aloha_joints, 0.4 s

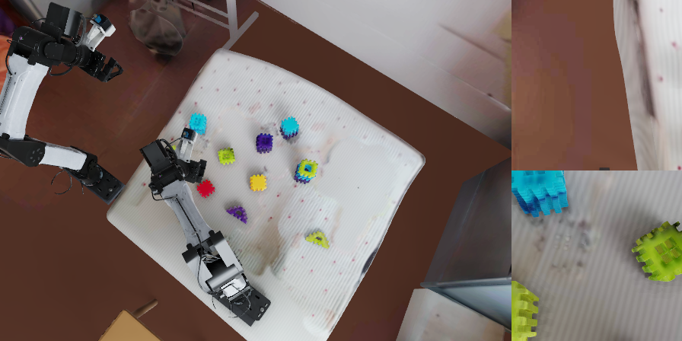R joints 68 97 76 -43 27 44, 219 33 155, 57 20 -80, 31 -95 -2, 81. L joints 12 76 97 -83 6 11, 274 352 315, 48 0 -87, 0 -100 0, 94. Camera 30 -353 1234, 25 18 -95, 60 -80 0
[0.215, 1.322, 1.689, -1.446, 0.111, 0.190, 1.00, 1.193, 1.690, 1.322, -0.747, 0.471, 0.772, 0.86]

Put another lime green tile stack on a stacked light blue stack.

[0.215, 1.322, 1.689, -1.446, 0.111, 0.190, 1.00, 1.329, 1.860, 1.499, -0.848, 0.586, 0.946, 0.87]
